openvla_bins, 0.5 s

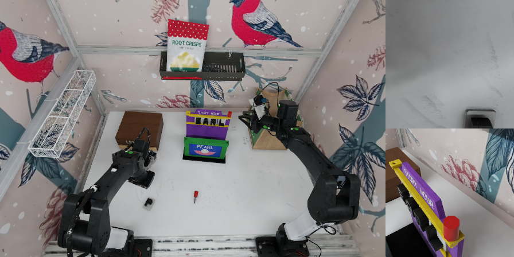R 219 -55 869, -73 -29 62, 65 -58 50, 29. L -210 236 872, 0 56 83, 93 29 -20, 41. Camera 919, 2 -63 -78

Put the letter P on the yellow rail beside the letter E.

128 128 128 128 128 128 82 139 142 116 106 129 137 109
